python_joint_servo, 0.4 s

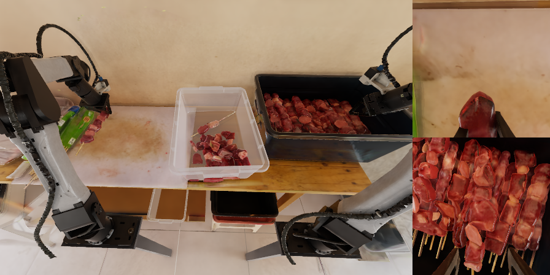R joints -39 105 94 -62 -24 -50, 361 -512 180, 47 14 -87, 26 -97 -2, 53. L joints 20 124 103 -56 5 20, 449 461 78, 24 -1 -97, -1 -100 0, 25. Camera -75 -7 562, 62 3 -78, 4 -100 -1
right.servo_j([-0.675, 1.828, 1.642, -1.078, -0.416, -0.867])
right.gripper.move(0.053)
left.servo_j([0.352, 2.172, 1.795, -0.971, 0.087, 0.349])
left.gripper.move(0.025)

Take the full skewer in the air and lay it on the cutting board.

right.servo_j([-0.665, 1.812, 1.580, -1.032, -0.320, -0.800])
right.gripper.move(0.052)
left.servo_j([0.352, 2.181, 1.766, -0.909, 0.086, 0.349])
left.gripper.move(0.000)
